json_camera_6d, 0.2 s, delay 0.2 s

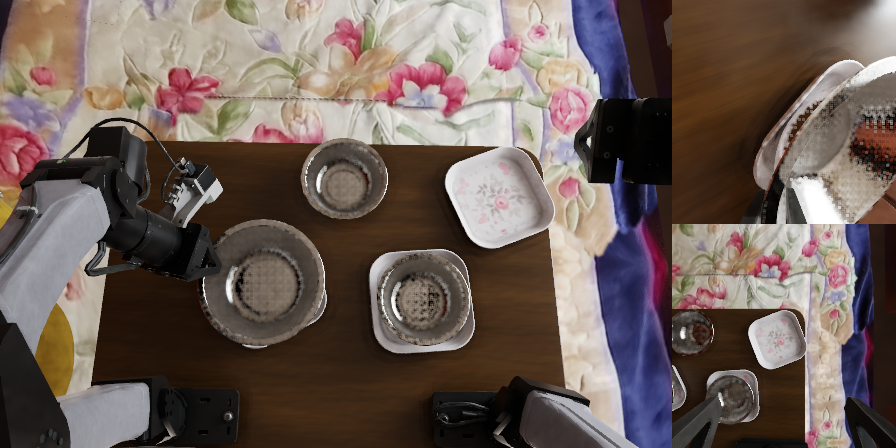R 278 -78 474, -2 -19 98, 100 3 3, 92. L -175 56 699, 42 35 83, 86 12 -49, 15. Camera 747, 1 -27 -96
{"right": {"position": [0.278, -0.078, 0.474], "rotation": [0.039, -0.980, -0.193, 0.999, 0.033, 0.032], "gripper": 0.092}, "left": {"position": [-0.175, 0.056, 0.699], "rotation": [0.269, -0.929, 0.255, 0.865, 0.116, -0.489], "gripper": 0.015}}

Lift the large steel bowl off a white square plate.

{"right": {"position": [0.278, -0.078, 0.474], "rotation": [0.039, -0.980, -0.193, 0.999, 0.033, 0.032], "gripper": 0.092}, "left": {"position": [-0.199, -0.001, 0.661], "rotation": [0.060, -0.968, 0.243, 0.857, -0.075, -0.509], "gripper": 0.000}}
